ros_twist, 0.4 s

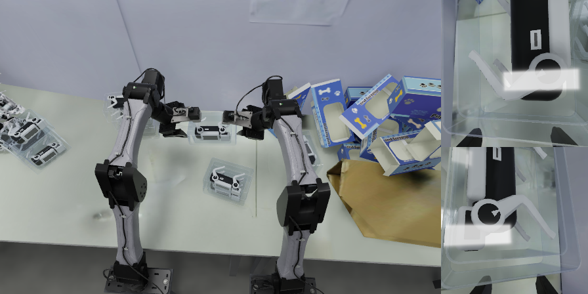R 456 -73 236, 33 55 -77, 92 -1 39, 41. L 459 114 222, 21 -52 -83, -97 1 -25, 63. Camera -102 -45 960, 55 4 -84, 6 -100 -1

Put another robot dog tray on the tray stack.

right_twist: {linear: {x: -0.083, y: -0.039, z: 0.027}, angular: {x: 0.05, y: -0.06, z: -0.17}}
right_gripper: {position: 0.041}
left_twist: {linear: {x: -0.052, y: -0.037, z: 0.033}, angular: {x: -0.03, y: -0.09, z: -0.18}}
left_gripper: {position: 0.062}
